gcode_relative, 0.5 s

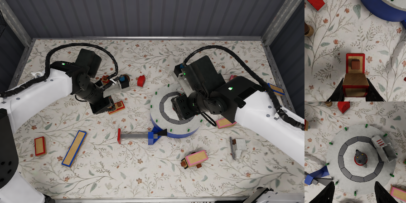R 306 -109 152, 42 22 -88, 46 -89 -1, 63. L 345 136 73, 12 -37 -92, -92 -40 4, 31. Camera 3 4 709, 49 -2 -87, -1 -100 2

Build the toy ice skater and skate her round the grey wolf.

T1 G91 G1 X-21.0 Y14.8 Z24.9 A3.1 B-14.6 C14.0 S63.3
T2 G91 G1 X-6.2 Y-22.2 Z19.4 A-7.7 B10.9 C14.8 S0.0
